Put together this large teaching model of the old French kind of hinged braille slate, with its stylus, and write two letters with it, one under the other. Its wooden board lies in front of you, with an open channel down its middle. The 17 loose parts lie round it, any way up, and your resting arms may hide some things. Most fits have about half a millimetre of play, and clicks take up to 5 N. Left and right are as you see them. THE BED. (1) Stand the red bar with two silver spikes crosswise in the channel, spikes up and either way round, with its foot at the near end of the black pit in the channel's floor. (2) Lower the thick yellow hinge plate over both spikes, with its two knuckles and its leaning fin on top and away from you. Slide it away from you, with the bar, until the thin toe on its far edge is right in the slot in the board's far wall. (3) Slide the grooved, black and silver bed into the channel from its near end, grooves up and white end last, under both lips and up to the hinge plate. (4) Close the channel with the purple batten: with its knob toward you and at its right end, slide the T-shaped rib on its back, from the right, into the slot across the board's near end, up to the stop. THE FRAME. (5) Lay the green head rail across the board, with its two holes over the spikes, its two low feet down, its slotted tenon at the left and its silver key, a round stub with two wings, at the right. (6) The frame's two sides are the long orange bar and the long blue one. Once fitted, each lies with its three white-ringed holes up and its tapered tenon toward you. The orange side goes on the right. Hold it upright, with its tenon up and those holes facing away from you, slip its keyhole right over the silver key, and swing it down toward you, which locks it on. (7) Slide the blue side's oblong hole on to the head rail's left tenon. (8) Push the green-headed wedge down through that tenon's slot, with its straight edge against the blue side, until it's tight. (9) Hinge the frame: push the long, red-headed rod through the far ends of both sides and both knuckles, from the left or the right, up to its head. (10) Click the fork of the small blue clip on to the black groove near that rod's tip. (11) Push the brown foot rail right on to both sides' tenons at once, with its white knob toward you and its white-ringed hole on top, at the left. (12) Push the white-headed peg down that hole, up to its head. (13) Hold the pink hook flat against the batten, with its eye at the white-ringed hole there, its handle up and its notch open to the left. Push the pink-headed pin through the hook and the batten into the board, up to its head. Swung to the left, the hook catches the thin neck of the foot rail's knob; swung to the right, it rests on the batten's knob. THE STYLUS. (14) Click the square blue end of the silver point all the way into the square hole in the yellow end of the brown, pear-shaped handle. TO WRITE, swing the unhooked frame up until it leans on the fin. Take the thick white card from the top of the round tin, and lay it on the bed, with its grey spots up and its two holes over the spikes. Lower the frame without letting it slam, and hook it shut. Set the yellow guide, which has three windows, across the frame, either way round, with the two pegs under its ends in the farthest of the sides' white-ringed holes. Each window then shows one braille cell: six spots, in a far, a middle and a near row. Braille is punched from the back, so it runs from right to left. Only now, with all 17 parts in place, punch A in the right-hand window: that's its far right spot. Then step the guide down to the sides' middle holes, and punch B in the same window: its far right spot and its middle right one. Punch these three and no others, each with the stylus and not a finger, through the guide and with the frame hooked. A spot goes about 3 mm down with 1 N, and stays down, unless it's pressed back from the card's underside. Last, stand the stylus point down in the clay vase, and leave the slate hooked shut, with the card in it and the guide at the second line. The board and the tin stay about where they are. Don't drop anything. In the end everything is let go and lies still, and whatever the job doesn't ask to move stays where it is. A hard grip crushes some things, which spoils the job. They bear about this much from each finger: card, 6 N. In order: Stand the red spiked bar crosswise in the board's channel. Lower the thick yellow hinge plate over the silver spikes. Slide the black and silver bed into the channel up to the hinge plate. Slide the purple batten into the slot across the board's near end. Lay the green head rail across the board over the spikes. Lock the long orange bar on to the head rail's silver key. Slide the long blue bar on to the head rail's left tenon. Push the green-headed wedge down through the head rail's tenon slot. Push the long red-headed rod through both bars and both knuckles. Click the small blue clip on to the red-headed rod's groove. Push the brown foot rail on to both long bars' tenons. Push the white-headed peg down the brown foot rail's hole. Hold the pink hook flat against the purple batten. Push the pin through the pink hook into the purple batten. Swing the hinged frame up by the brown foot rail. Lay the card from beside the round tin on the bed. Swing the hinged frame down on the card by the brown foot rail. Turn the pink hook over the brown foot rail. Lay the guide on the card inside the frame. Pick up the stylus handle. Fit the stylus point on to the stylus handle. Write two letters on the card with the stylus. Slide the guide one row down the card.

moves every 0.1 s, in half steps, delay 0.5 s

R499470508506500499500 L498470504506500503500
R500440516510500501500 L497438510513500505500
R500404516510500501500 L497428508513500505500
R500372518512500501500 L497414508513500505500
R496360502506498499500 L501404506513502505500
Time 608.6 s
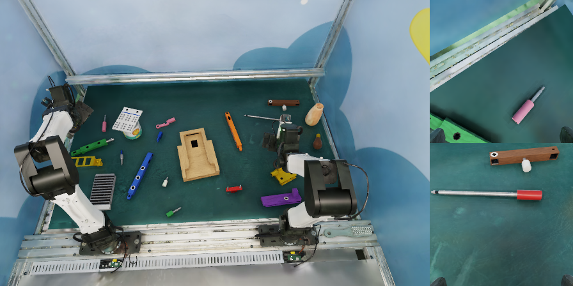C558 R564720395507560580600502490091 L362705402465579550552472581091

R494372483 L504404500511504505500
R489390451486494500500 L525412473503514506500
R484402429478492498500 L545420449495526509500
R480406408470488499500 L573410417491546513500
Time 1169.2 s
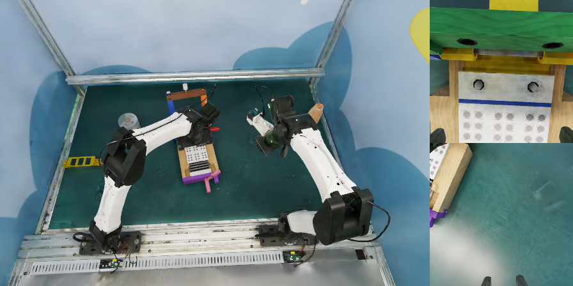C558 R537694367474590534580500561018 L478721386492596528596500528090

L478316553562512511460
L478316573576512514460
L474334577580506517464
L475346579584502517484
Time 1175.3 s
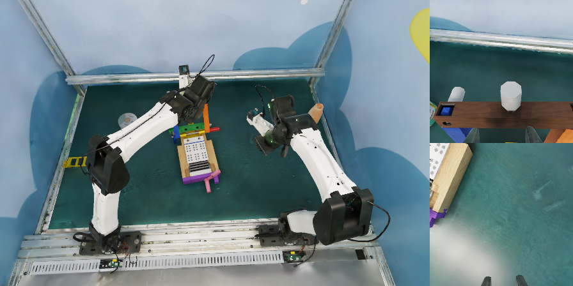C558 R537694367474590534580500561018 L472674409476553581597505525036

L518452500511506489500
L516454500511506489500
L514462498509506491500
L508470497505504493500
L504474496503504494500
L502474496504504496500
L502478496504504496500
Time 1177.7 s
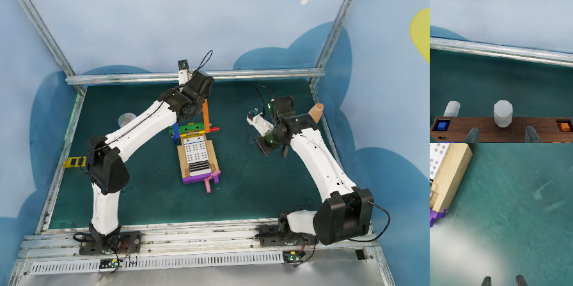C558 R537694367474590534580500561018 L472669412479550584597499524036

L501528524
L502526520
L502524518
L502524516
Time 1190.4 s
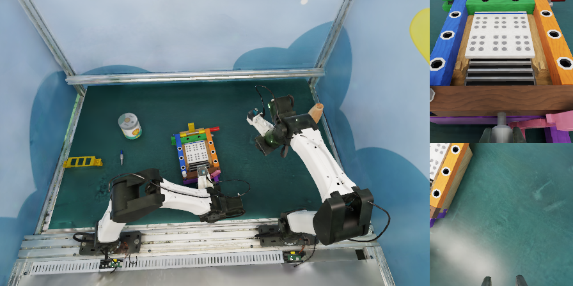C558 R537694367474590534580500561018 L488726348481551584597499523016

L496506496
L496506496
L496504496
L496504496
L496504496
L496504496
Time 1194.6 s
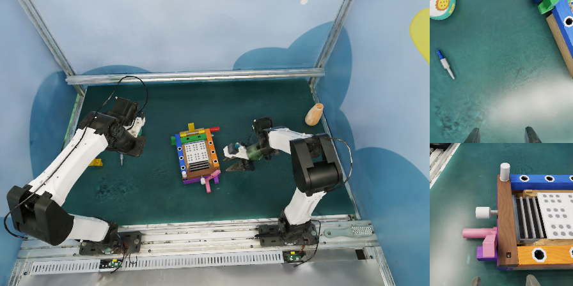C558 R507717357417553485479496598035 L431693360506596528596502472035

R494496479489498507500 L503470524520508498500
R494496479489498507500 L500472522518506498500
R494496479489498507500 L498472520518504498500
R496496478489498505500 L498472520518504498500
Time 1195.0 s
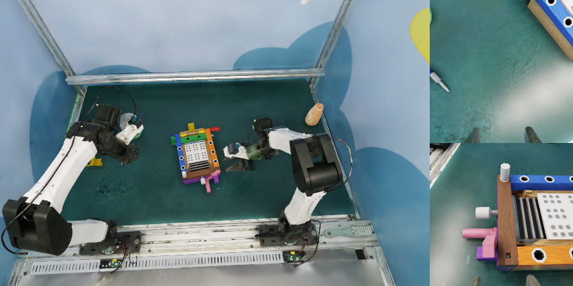C558 R507717357417553485479495598035 L429697358519594528588496452035

R496496478489498505500 L498472520516504498500
R496496478489498505500 L498474520516504498500
R496496478489498505500 L498474518516504498500
R496496478489498505500 L498474518516502498500
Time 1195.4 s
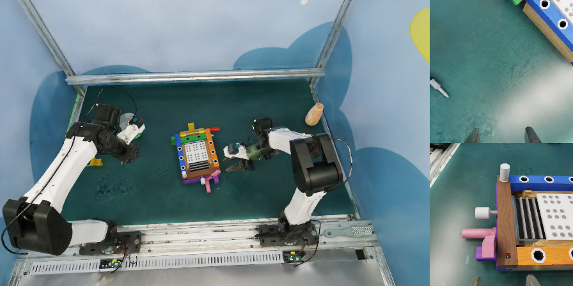C558 R507717357416553485479495598035 L429697359521594529586497449035

R496496478489498505500 L498474518516502498500
R496496478489498505500 L496474521516502498500
R496498482490498503500 L496474519516502498500
R497498488492498503500 L498474518516502498500
R499498494 L498474518516502498500
R499500494 L496474521516502498500
L496474521516502498500
L498474518516502498500
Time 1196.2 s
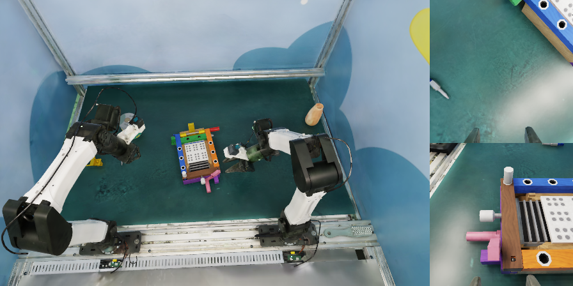C558 R506717355416551483479497598035 L429697359521593529586497449035

L498474520516502498500
L496474519516502498500
L496474519516502498500
L498472520516502498500
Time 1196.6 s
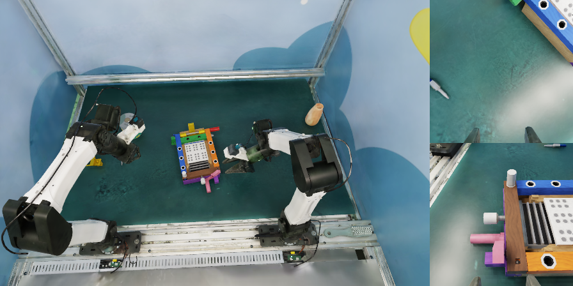C558 R506717355415550482478499598035 L429697359521593529586497449035

L498474518516502498500
L496474519516502498500
L496474521516502498500
L498474520516502498500
R494502501 L498474520516502498500
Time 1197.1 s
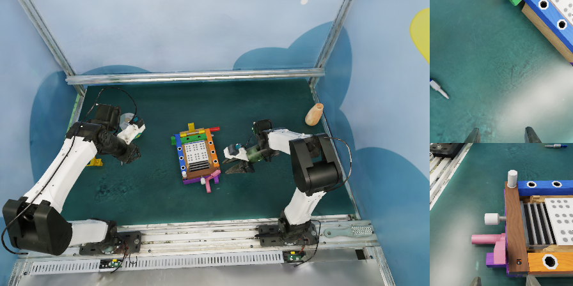C558 R506717354415550481478500598035 L429697359521593529586497449035

R490504497 L498474518516502498500
R483508496 L496474519516502498500
R479514494 L496474521516502498500
R479516496 L496472521516502498500
R480514500 L498474518516502498500
R482512504 L496474519516502498500
R484512504 L496474519516502498500
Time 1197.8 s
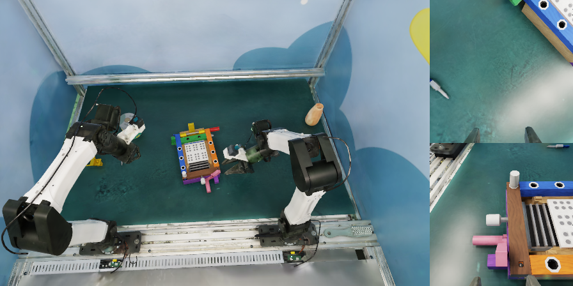C558 R505717354415549480477500597035 L429697359521593529586497449035

R486512504 L498474518516502498500
R488512503 L498474518516502498500
R489512505 L496474519516502498500
R491512505 L496474519516502498500
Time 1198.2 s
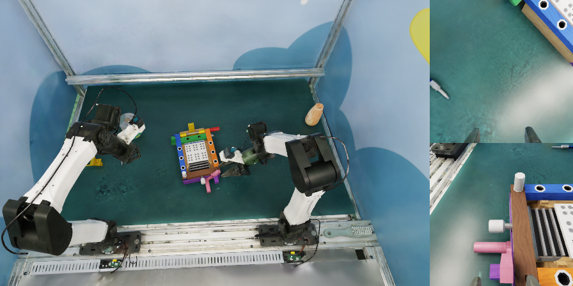C558 R502719352415549479476500597035 L429697359521593529586497449035

R494510505 L498474518516502498500
R498510504 L498472518516502498500
R500508504 L496474519516502498500
R500508504 L496474519516502498500
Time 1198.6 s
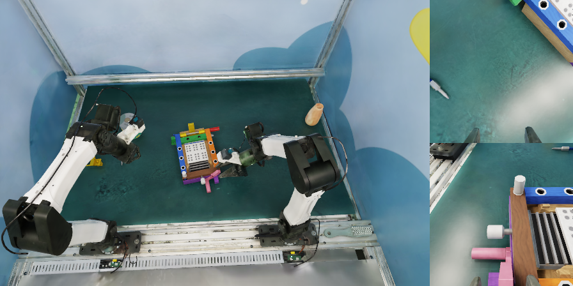C558 R499719351415548479476500597035 L429697359521593529586497449035

R500508504 L498474518516502498500
R502508504 L498474518516502498500
R502508504 L496474519516502498500
R502508504 L496474519516502498500
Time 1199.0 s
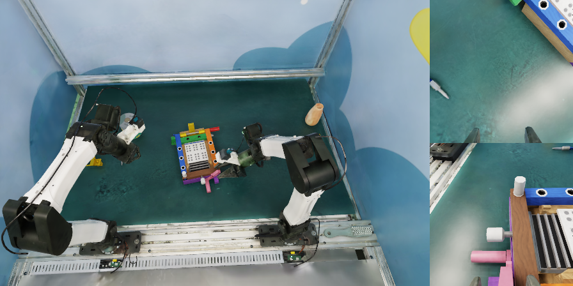C558 R499720351415548479476501597035 L429697359521593529586497449035

R502508504 L496474519516502498500
R500508504 L498474518516502498500
R502508504 L498474518516502498500
R502508502 L498474516516502498500
R502506502 L498476514514502498500
R502506502 L498476514514502498500
R500506504 L498476514514502498500
R500506504 L497476512514502498500
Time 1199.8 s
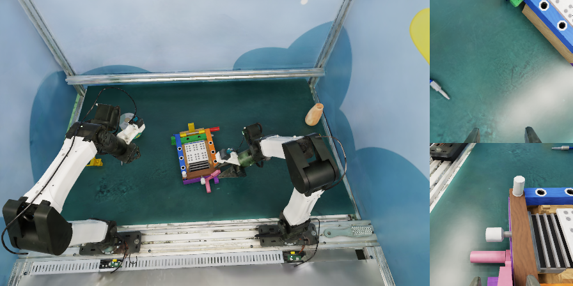C558 R498720351415548479477501597035 L429697359521593529586497449035

R502506504 L497476512514502498500
R502506502 L497476512512502499500
R502506502 L497476512512502499500
R502506502 L495476513512502499500
R502506502 L497476512512502499500
R502506502 L497476512512500499500
R502504504 L497476512512502499500
R500504504 L497476512512500499500
L497476512512500499500
L497476512512500499500
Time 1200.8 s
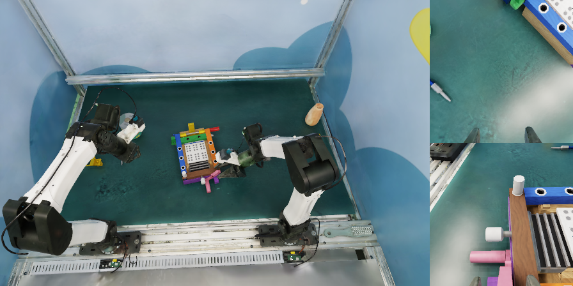C558 R498720351415548480477501597035 L429696360521593530585497448035

R500500502502500500495 L497476512512500499500
R500500502502500500495 L497476512512500499500
R500500500502500500495 L497476512512502499500
R500500500502500500495 L499478510512502499500
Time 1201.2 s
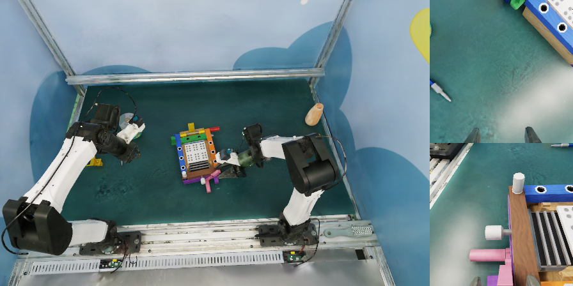C558 R499721352415549480478501597035 L429696360521593530585497448035

R500500500500500500495 L501484508508502499500
R500500500500500500495 L501486508506502499500
R500500500500500500495 L501490508
R500500500500500500495 L501490508
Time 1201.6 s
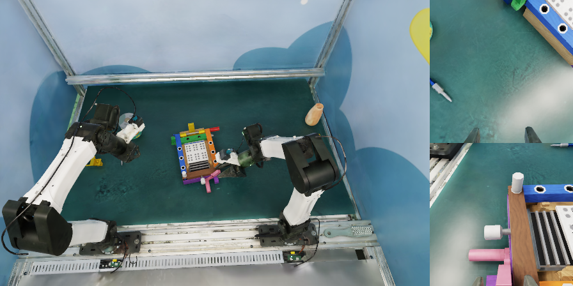C558 R499721352415549480478500598031 L429696360522593531586498448035

R500500500500500500495 L501490506
R500500500502500500495 L501490506
R500500502500500500495 L501490506
R500498500500500500495 L501490506
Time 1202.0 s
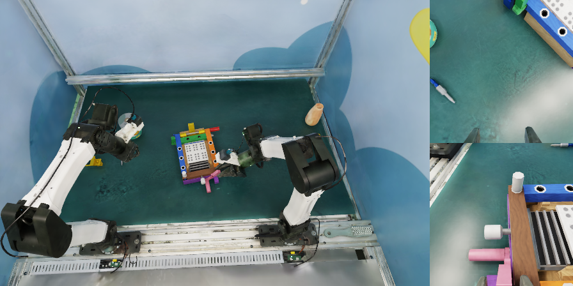C558 R499721352415549481478500598024 L429695360522592533585499448035

R500498500500500500495 L503490508
R500498500500500500495 L501490506
R500498500500500500495 L501490506
R500498500500500500495 L501492506
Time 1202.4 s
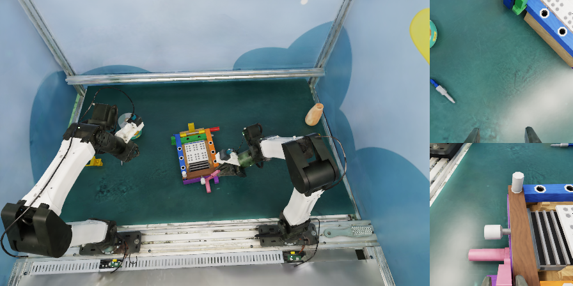C558 R499721352415549481478500598017 L429695360522592533585499448035

R500498500500500500495 L501492506
R500498500500500500495 L502492504
R500498502502500500509 L500492504
L500492504
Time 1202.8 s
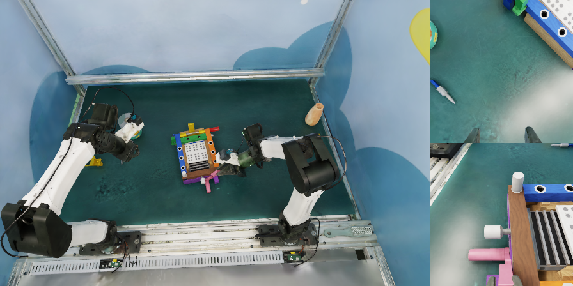C558 R499721352415549481478500598011 L429695361522592534585499448035

L502492504
L500492504
L500492504
L500492504
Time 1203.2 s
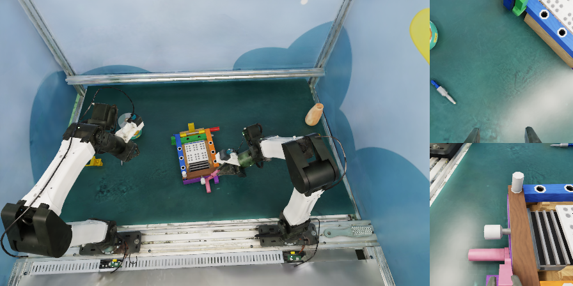C558 R499721352415549481478500598010 L429695361522592534585499448035

L502492504
L500492504
L500492504
L500494504
L502494504
L500496502
L500496502
L500496502
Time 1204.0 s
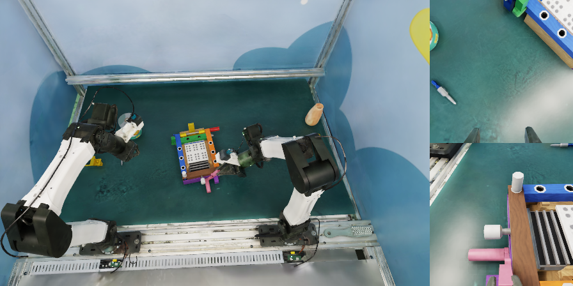C558 R499721352415549481478500598011 L429694361522591534585499447035

L500494502
L500496502
L500496502
L502496502
L500496502
L500496502
L502496502
L500496502
L500496502
L500496502
L500496502
R493496507503500494500 L500496502
R487492511509500487500 L502496502
R479488512513502474500 L500496502
R473484513514504462500 L500496502
R467484512515506456500 L500496502
R465486512515506452500 L502496502
R467490514515508452500 L500496502
R467492514515510450500
R469496513515510450500
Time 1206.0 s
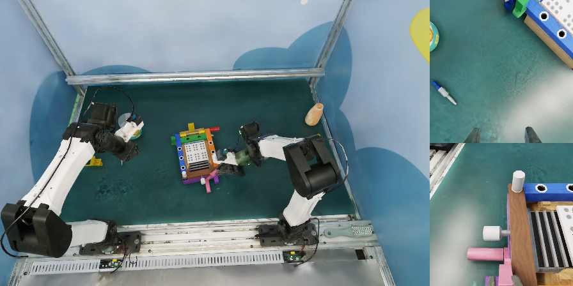C558 R497720352420557482477499597011 L429694361522591534585499447035

R470500515515512450500
R468502516515512450500
R467504514515512450500
R469508513515512452500
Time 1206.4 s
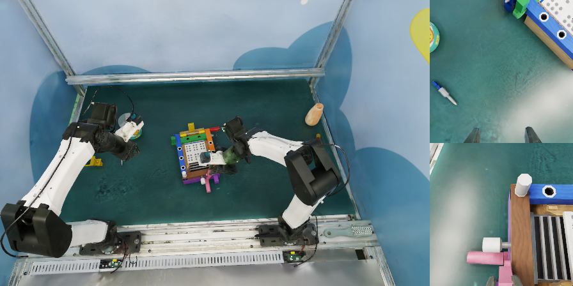C558 R492719350438577485475498597011 L429694361522591535585499447035

R471508513515510456500
R480506516513510470500
R484506516511508475500
R484508516511508477500
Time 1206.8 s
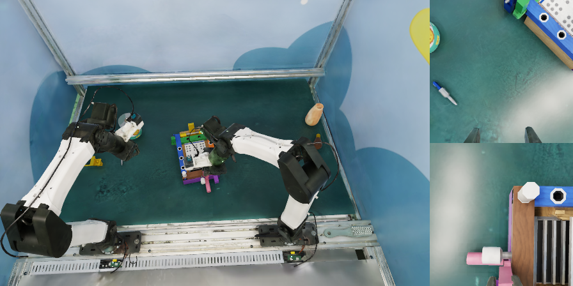C558 R487719349461592491475499597011 L429694361522591535585499447035

R483508514511506477500
R489508509510506479500
R492508505506504483500
R496508500502504486500
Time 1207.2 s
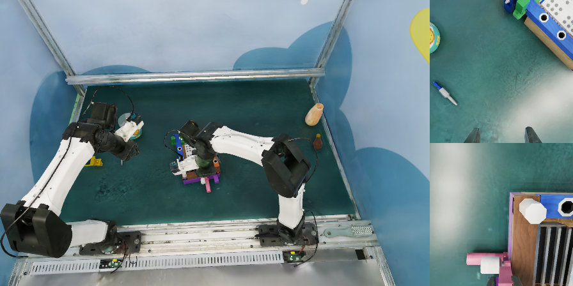C558 R484720349482598496476499597011 L429694361522591535585499447035

R498506502501504490500
R496506504501504494500
R496506504
R496506504
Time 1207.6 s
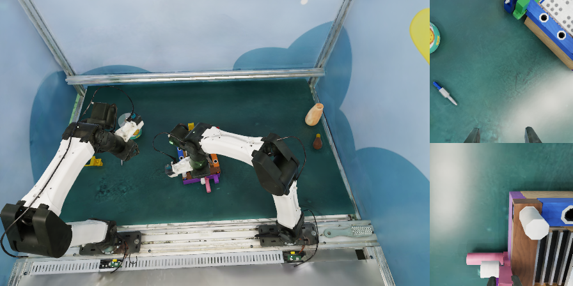C558 R482721348494600499477499597011 L429694361522591535585499447035

R496506504
R496506504
R496506504
R498506504
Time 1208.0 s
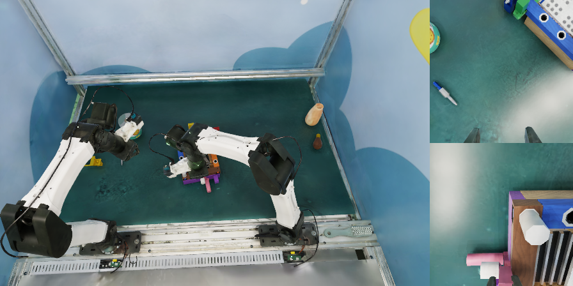C558 R482721348497600500478499597011 L429694361522591535585499447035

R498504504
R498504504
R498504504
R498504504
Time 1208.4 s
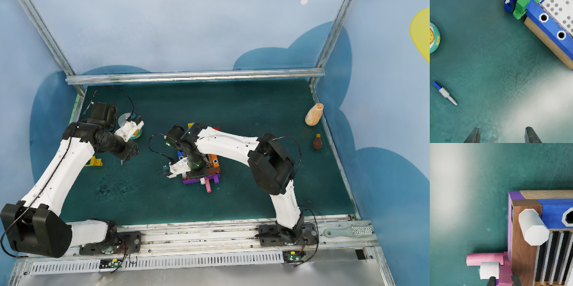C558 R482721348498600500478500598011 L429694361522591535585499447035

R498504504
R498504502
R498504502
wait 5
R502502498498500498525 L491506505498490500500
R505502493498500498525 L481512508496480500500
R505502493496500498514 L460526519490456501507
R507500491 L442540525484436502507
R507492491 L421558529480416504508
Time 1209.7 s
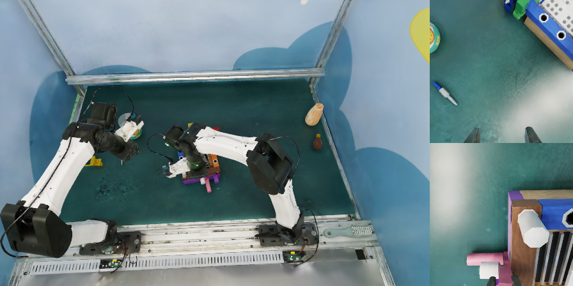C558 R481722348499600500478500598011 L429694361522591535585499447035

R507484491 L409568530476402505505
R505468491 L400570525479394506506
R509454491 L396572520481388506500
R513456489 L392560520489386507506
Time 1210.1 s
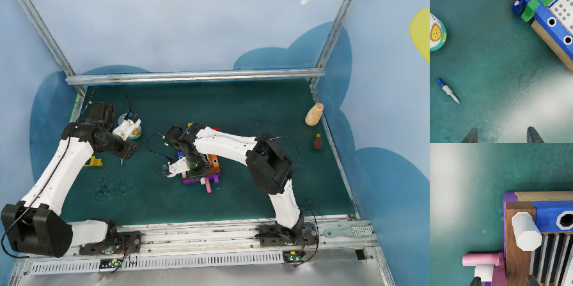C558 R481722349498600501479498598035 L426694363520591537590498456040

R517464486495500494500 L390550520493384509505
R520478484493500495500 L389550514497384510506
R520484484493500495500 L386548509497384512500
R516488484494500497500 L386546503502386516506
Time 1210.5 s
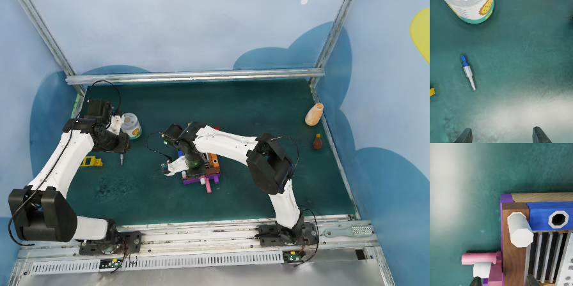C558 R480719350497600502479497598035 L414701369504594534600496499048

R515488486 L383542497502386518505
R513486489 L384542489506386521500
R513486489 L384540485507386525500
R513486489 L391536478507392527500
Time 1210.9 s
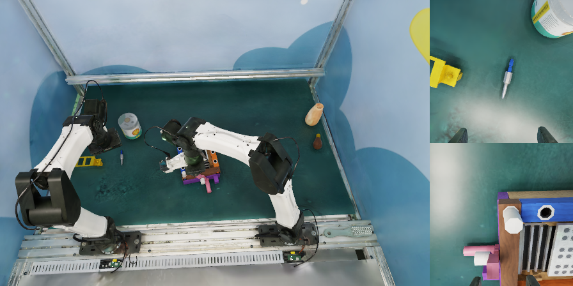C558 R480716350497600502479497598035 L399708372486595527587498550055

R511486489 L399532475507400527500
R511488489 L420524473507420525500
R511486489 L438518471502438522500
R511488489 L462518466496460517500
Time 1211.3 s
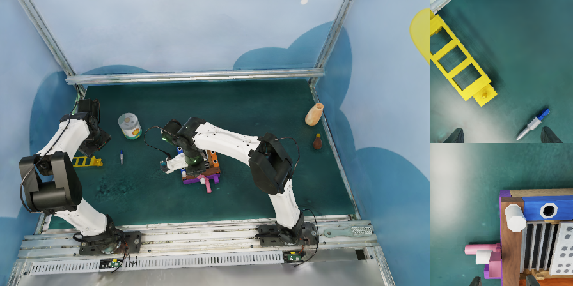C558 R480716350498600502479498598035 L383714374469594517549500587061

R511488489 L478522462489476513500
R511488489 L486522463485486510500
R511488489 L490524465483490510500
R511488489 L492524465483492508500
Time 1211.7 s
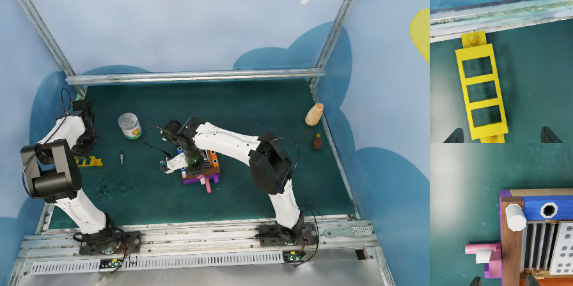C558 R480715350498600502479498598035 L370718373457590507507496600061

R511488489 L492524465481492508500
R507488491 L492526465481494508500
R503488494 L492526465481494508500
R502488496 L494524464481494506500
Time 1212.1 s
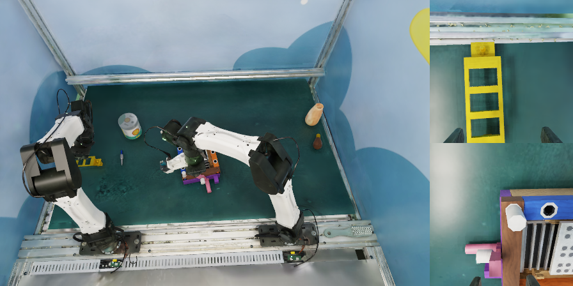C558 R480715350498600502479498598035 L368717373454589505496492600061

R500488496 L494524464481494506500
R500488496 L494524464481494506500
R500488496 L494524464481494506500
R500488496 L494524464481494506500
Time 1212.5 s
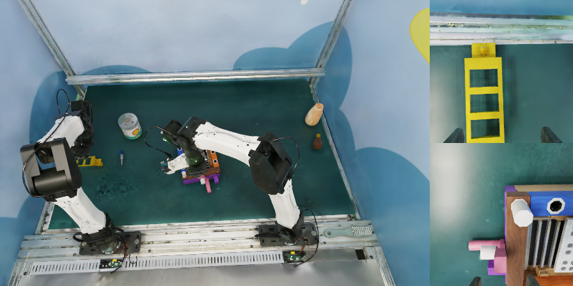C558 R481716349500600500479500598035 L367718373453588505495492600061

R500488496 L494524464481494506500
R500488496 L496522466483496506500
R500488496 L497516472486498504500
R500492498 L500508482492498503500
L499504490
L501504490
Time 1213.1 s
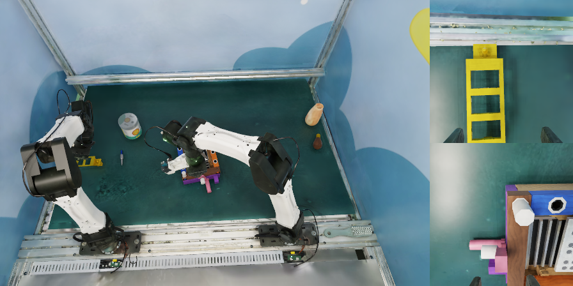C558 R482715349500600500479500598035 L367718372453588503494493600061

L501504492
L501504492
L501504492
L501504494
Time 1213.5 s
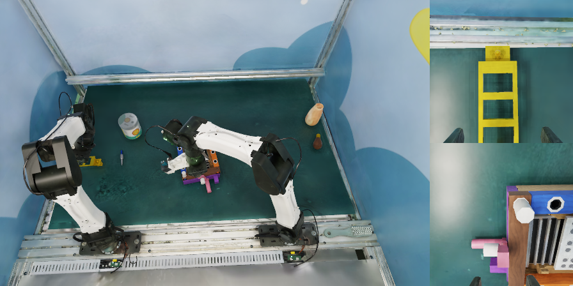C558 R481714348499600500479500598035 L366720370451587499493498600061

L501504494
L501506494
L501506494
L501506494
L500508496
L498512498500500500500
L496526496
L493534495498500500500
L492528499
L490526503
L491522505
L490520503
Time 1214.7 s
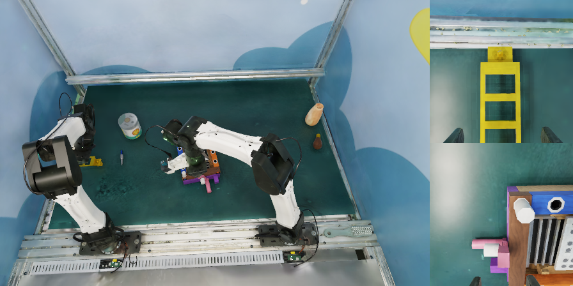C558 R481714348499600500479500598035 L366721369451587497492499600061

L490520503
L490518503
L490518503
L492514503
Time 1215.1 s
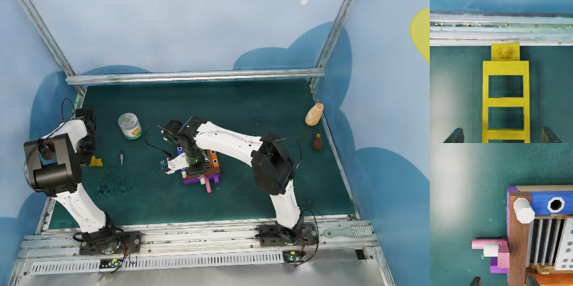C558 R481714348499600500479500598035 L366726368451587496492500600061

L492512505
L494510505
L494508503
L496506500
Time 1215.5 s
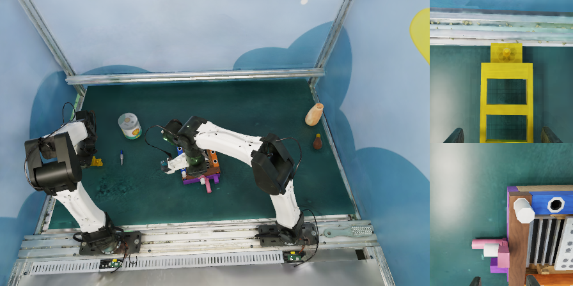C558 R481714348499600500479500598035 L365729368451587496491499600061

L496504500
L498504500
L498504500
L498504498
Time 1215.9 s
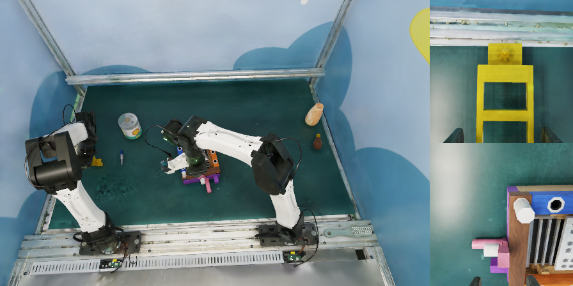C558 R481714348499600500479500598035 L364730368451587497491499600061

L498504498
L498504498
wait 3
L498500502498502498492
L498500502498500498492
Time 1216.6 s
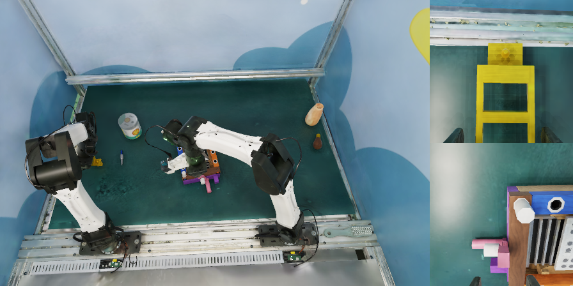C558 R481714348499600500479500598035 L364731368451587497491499600061

L500500502500500498484
L500496504500500500484
L500494504502500500484
L500494504502500500484
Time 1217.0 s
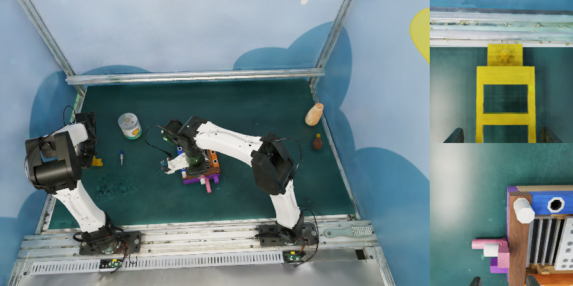C558 R481714348499600500479500598035 L364731368451587497492499600059

L500494504502500500492
L500494504502500500492
L500494504502500500492
L500494504
